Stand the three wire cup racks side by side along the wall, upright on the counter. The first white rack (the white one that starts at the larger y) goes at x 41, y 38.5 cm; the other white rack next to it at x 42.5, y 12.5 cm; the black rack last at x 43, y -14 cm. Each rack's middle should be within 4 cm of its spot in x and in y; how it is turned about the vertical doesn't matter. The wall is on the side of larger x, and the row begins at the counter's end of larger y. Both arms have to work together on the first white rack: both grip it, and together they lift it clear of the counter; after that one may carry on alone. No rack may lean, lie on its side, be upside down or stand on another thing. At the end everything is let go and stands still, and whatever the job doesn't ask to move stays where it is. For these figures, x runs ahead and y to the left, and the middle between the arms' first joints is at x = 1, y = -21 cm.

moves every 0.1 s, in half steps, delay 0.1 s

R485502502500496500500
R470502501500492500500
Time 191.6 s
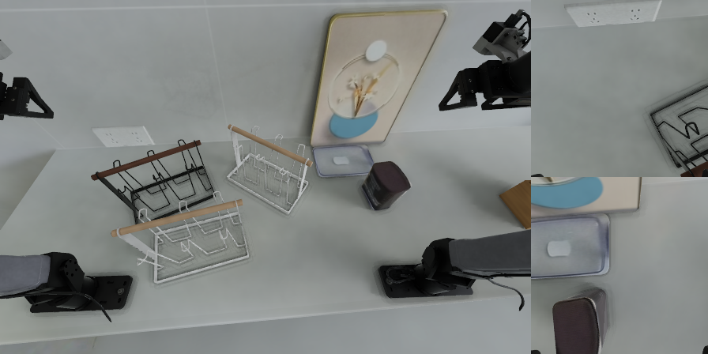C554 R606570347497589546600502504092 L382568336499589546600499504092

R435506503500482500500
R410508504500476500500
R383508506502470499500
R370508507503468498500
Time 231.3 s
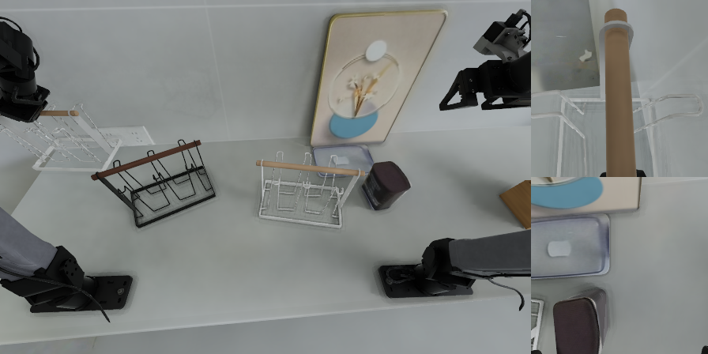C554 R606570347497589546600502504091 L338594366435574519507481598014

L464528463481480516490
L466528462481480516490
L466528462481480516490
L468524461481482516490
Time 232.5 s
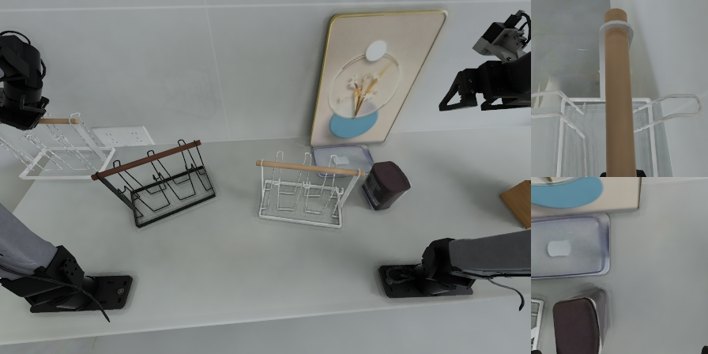C554 R606570347497589546600502504091 L333597362429570508499488599014

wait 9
L501510506
L502522511
L503532512
L501542513
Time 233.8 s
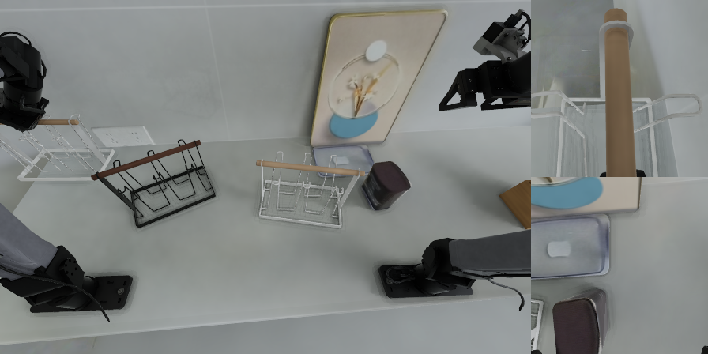C554 R606570347497589546600502504091 L333598361429570506499489599014

L499546514
L497542515
L498530517504500500540
L500520516505500501540
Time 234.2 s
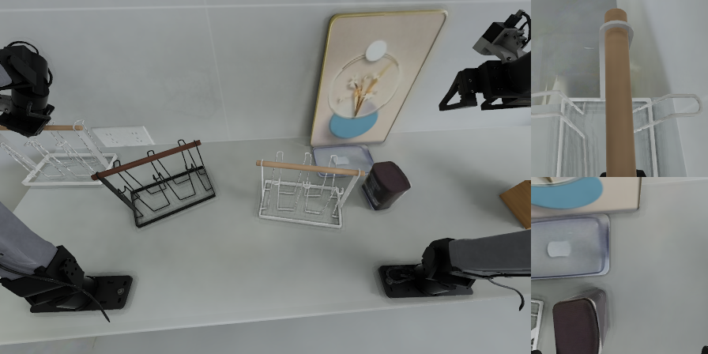C554 R606570347497589546600502504091 L333602361429570505498491600019

L499516514504500500536
L502520511503500498508
L503522510
L505522509
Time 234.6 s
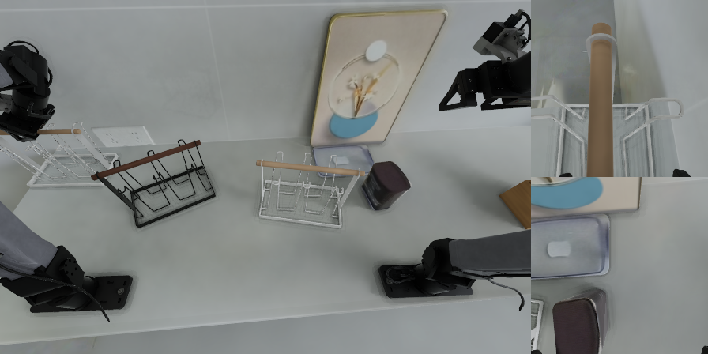C554 R606570347497589546600502504091 L333602362428569506498489599059

L506522506
L504524502
L504522500
L504518500
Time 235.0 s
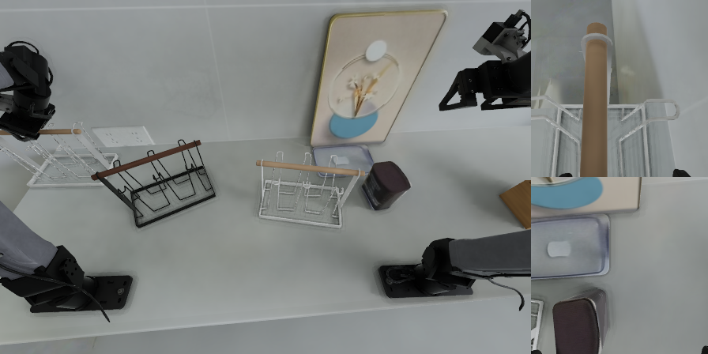C554 R606570347497589546600502504091 L333603363427568507498488599059

L509498499
L513480499
L523448496
L534416491
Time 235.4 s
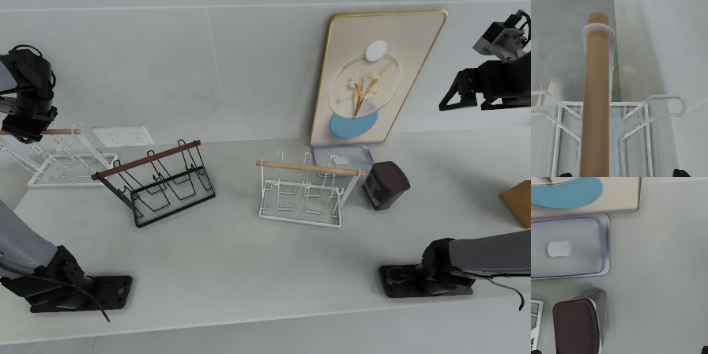C554 R606570347497589546600502504091 L333604363428569506498489599059

L543396486500508496500
L550392475497514495500
L566408459496536489500
L584410449496558486500
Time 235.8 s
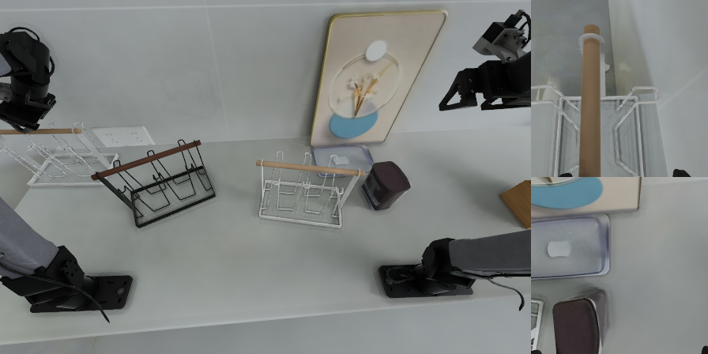C554 R606570347497589546600502504091 L338595364429570509501488599059

L597422443497578488500
L602442449497592490500
L606464471501602497500
L608474486504608502500
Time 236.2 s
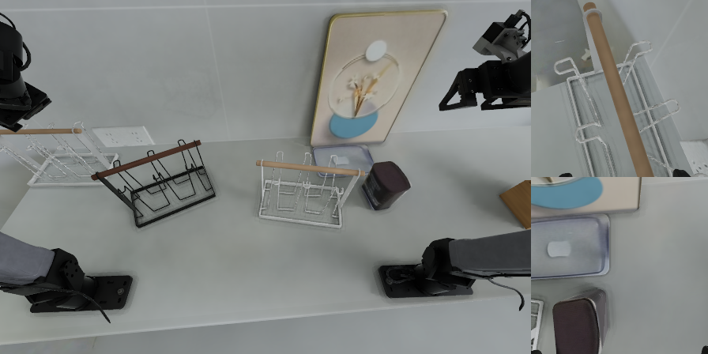C554 R606570347497589546600502504091 L351586354440575529532489594059

L613474494507610508500
L617464501511610510500
L621458501513608514500
L625458499514606515500
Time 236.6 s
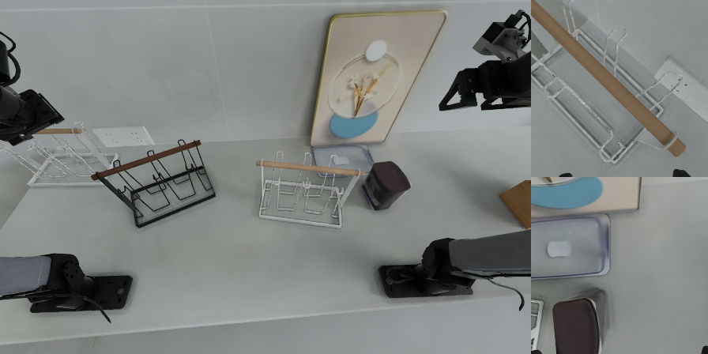C554 R606570347497589546600502504091 L369587349464576554576491564059

L626458493511606515500
L627458488511604515500
L630460484510604513500
L631468474507604512500
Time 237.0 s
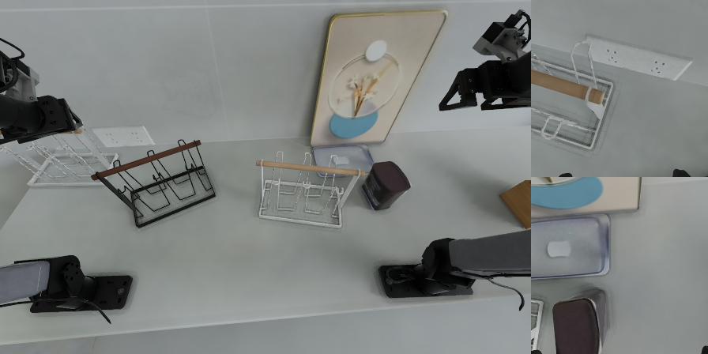C554 R606570347497589546600502504091 L384584348485574565596495528059

L630472468504604511505
L629478459502604511505
L630476454503606510500
L629470452507608508500
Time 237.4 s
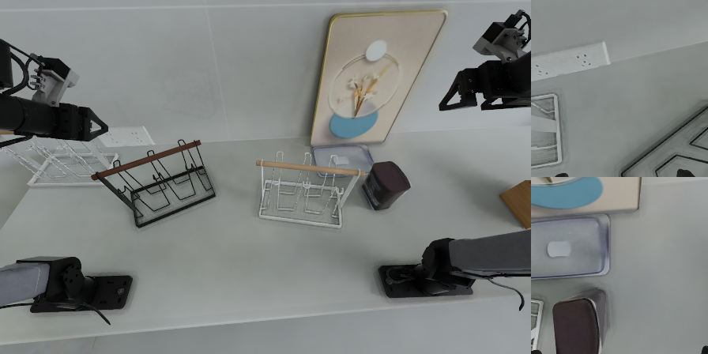C554 R606570347497589546600502504091 L404585345516576563597500476064

L628462453507608505500
L627460456508608502500
L615464456509600499500
L604468453509594499500
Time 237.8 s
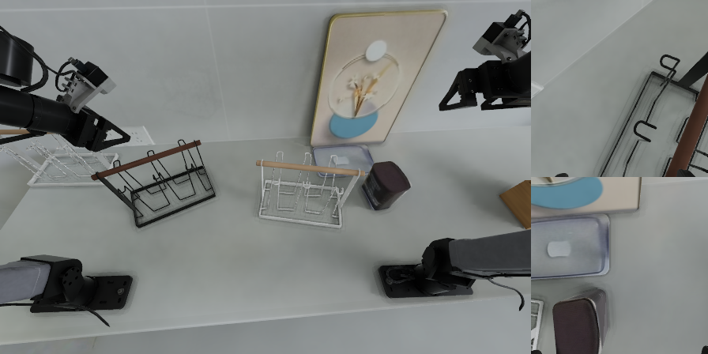C554 R606570347497589546600502504091 L419584342538577551579502439064

L583468456510574497500
L566464462509560495500
L542466469508540493500
L527464475507528491500
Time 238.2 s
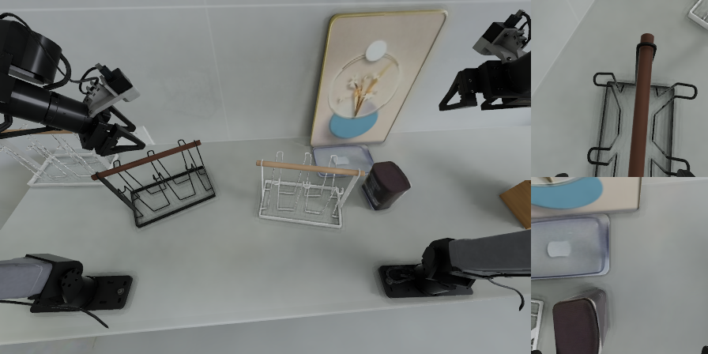C554 R606570347497589546600502504091 L429584338550578537556504417064

L521466476507520491500
L518466480507516491500
L517466481505514493500
L517466481504514491500
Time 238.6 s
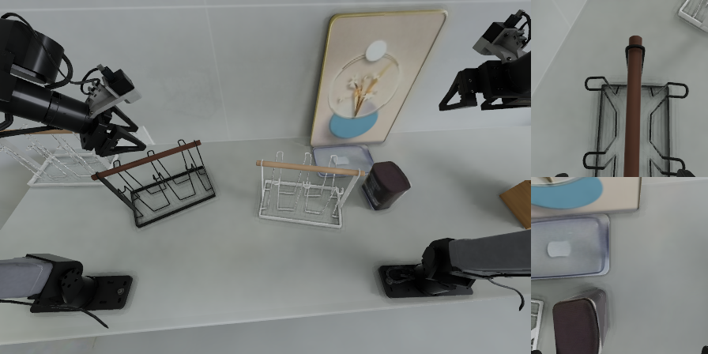C554 R606570347497589546600502504091 L430584338552578535552504415064

L516470484504512491500
L511482487503508494500
L506490490
L501492495
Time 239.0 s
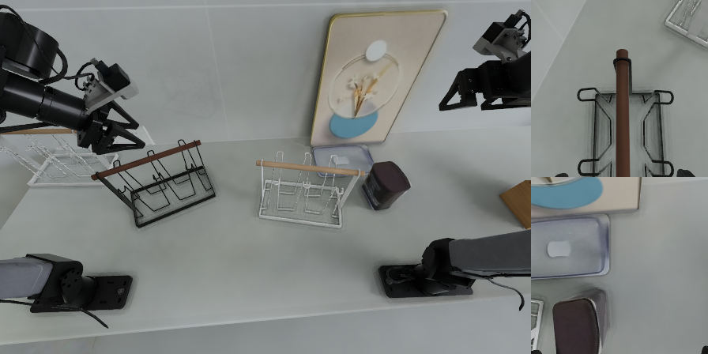C554 R606570347497589546600502504091 L432581336556576533547504412064

L501492497
L499494498
L498496501
hold
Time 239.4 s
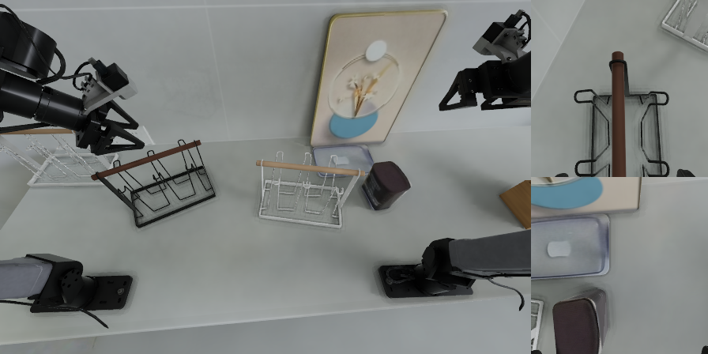C554 R606570347497589546600502504091 L433580335557575533547504412064

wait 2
L500516504
L501532506
L504560511498498501500
L510584517
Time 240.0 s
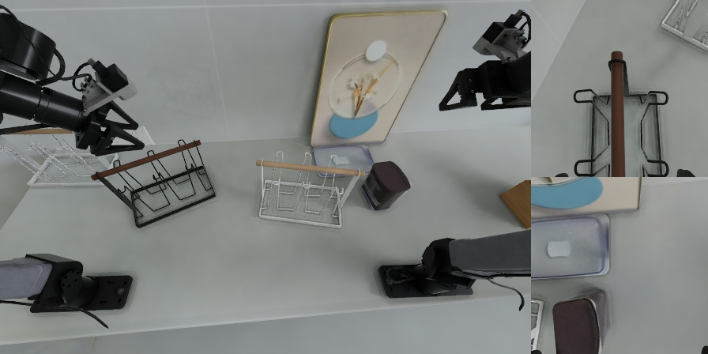C554 R606570347497589546600502504091 L433581335557575533546504412064

L515594526
L517592534505496501500
L518578538507492500500
L514570540508492502500
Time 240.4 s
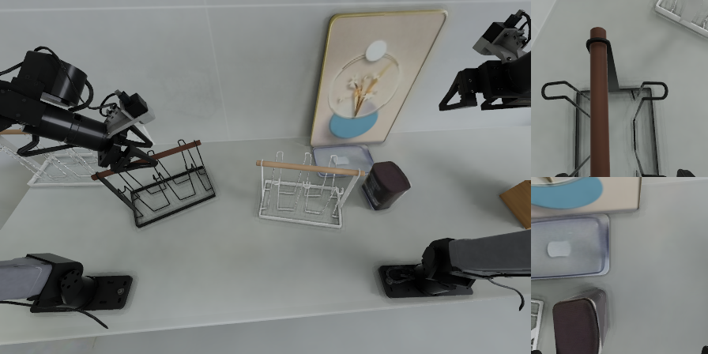C554 R606570347497589546600502504091 L435595334557577529544501410064

L509556539507490500484
L504550535504490502484
L498540529502490503492
L498530524502490503500
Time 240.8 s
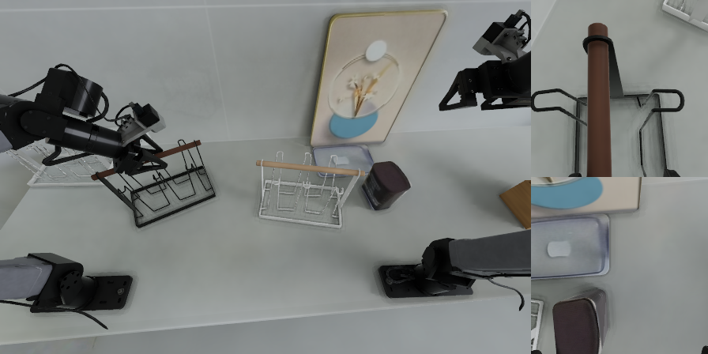C554 R606570347497589546600502504091 L438600337558575532544504410049

L495528519499492503500
L495530515498492504500
L494530513498492504500
L493532511496492505500
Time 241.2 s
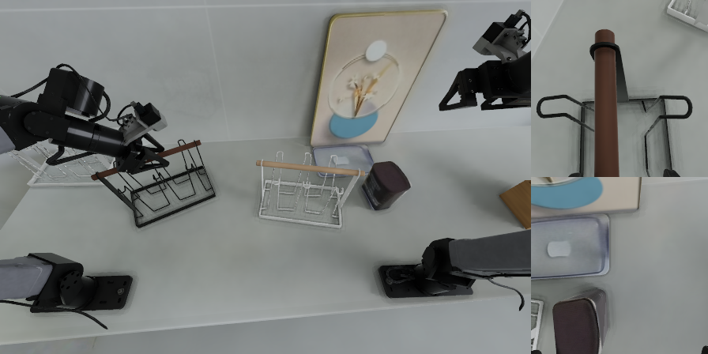C554 R606570347497589546600502504091 L438600338558574533545505411048

L493526509496492505500
L495514507
L499504505
hold
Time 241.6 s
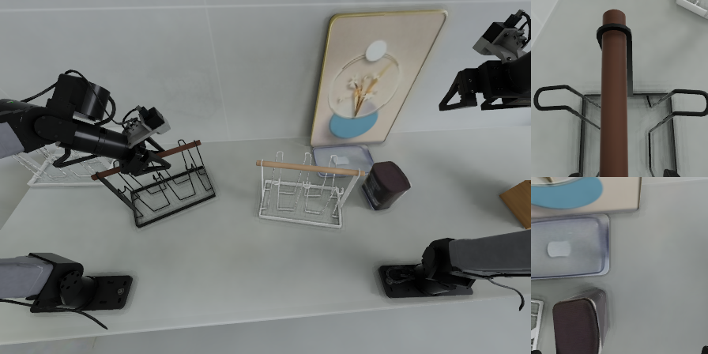C554 R606570347497589546600502504091 L437604340555576534548504412048

hold
hold
hold
hold
L499502498500502500460
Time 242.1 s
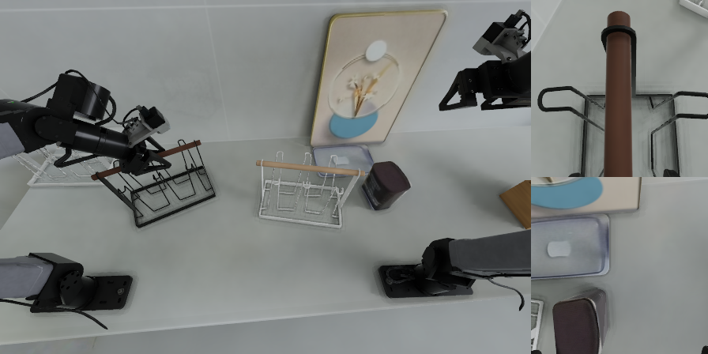C554 R606570347497589546600502504091 L437604340555576534548505412048

L499502498500502500460
L499500498500502500472
L501500497499502498487
L501500497499502498487
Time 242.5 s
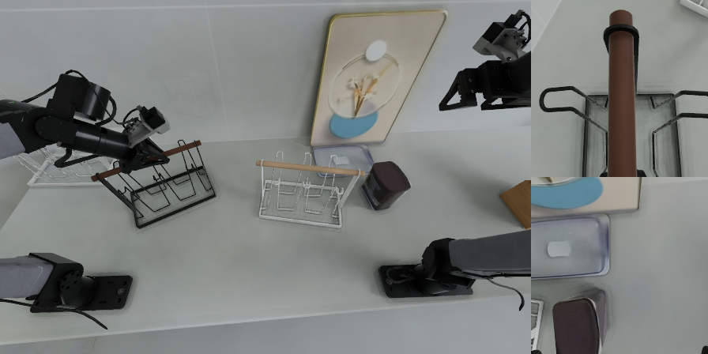C554 R606570347497589546600502504091 L437604340555576534548505412014

L501500497499502498487
L502500496
L502500496
L502494496
L502488496
L502468496
L502448496
L502428496
L503412501
L505412504507502496490
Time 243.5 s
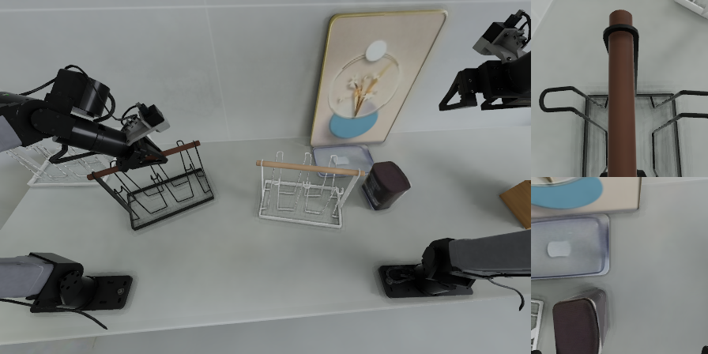C554 R606570347497589546600502504091 L437601339554578531548502412014

L506422506510502497490
L504444502508502498490
L504456502507502496490
L503460505508502498490
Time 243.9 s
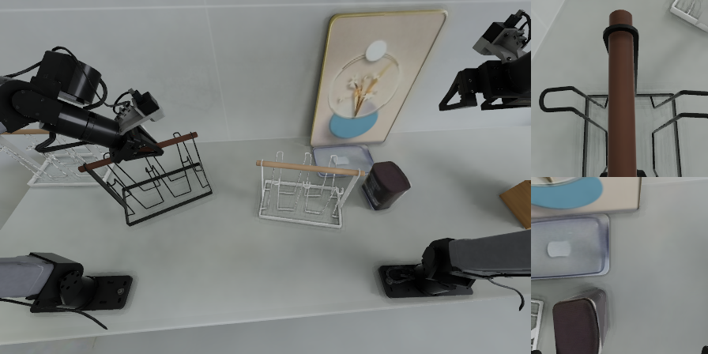C554 R606570347497589546600502504091 L437596339554578531548501412014

L505458509510502497490
L506456510511502496490
L505454513513502495490
L505458513513502495490
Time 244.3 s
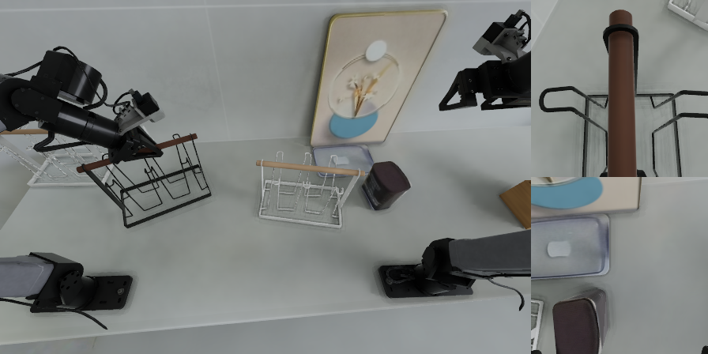C554 R606570347497589546600502504091 L437595338554579530548501412014

L504472507510502497490
L503484501
L502490499
L502492499
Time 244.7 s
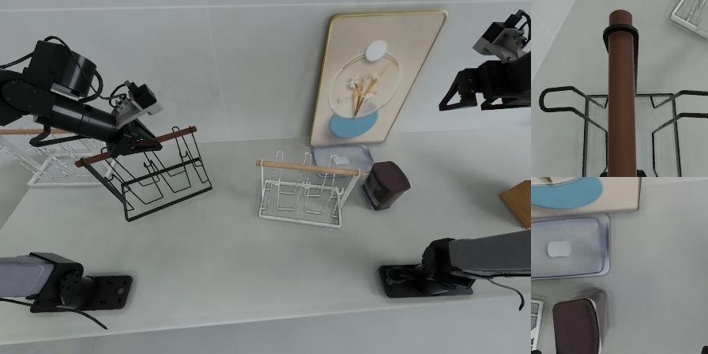C554 R606570347497589546600502504091 L437591340555577532547503412014

L502492499
L500492500
L500492500
L500494500
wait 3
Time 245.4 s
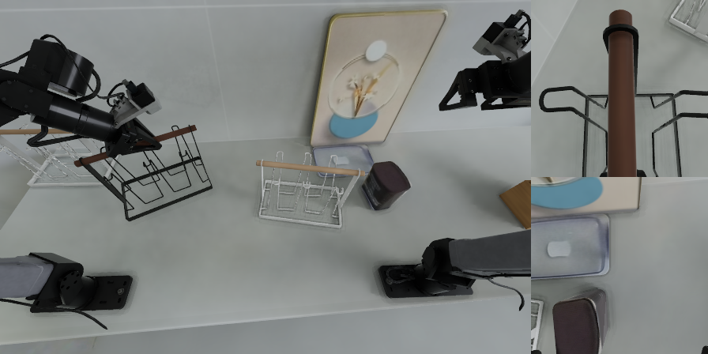C554 R606570347497589546600502504091 L437591339555576533547504412014

hold
L512494512500502500490
L523486519500504500490
L552482546500510500490
L577494564496516500490
L596512581490522503490
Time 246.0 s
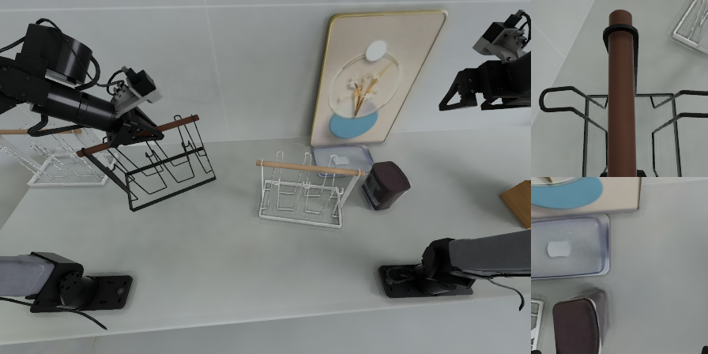C554 R606570347497589546600502504091 L442585344558574535544507411014

L603520585490522503490
L612520585493524504490
L621524580493524504490
L626532572492524502490
